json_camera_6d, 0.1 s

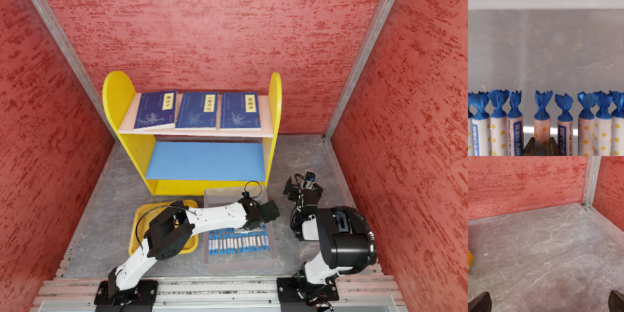R 281 106 908, 20 -59 78, 98 19 -11, 93. L 51 274 896, -2 32 95, 100 -7 4, 11. Camera 887, -1 -63 -77
{"right": {"position": [0.281, 0.106, 0.908], "rotation": [0.087, -0.782, -0.618, 0.976, 0.191, -0.105], "gripper": 0.093}, "left": {"position": [0.051, 0.274, 0.896], "rotation": [-0.079, -0.945, 0.318, 0.997, -0.069, 0.043], "gripper": 0.011}}

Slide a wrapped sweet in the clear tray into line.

{"right": {"position": [0.281, 0.106, 0.908], "rotation": [0.089, -0.781, -0.618, 0.976, 0.193, -0.104], "gripper": 0.093}, "left": {"position": [0.048, 0.274, 0.896], "rotation": [-0.079, -0.945, 0.316, 0.997, -0.069, 0.043], "gripper": 0.007}}
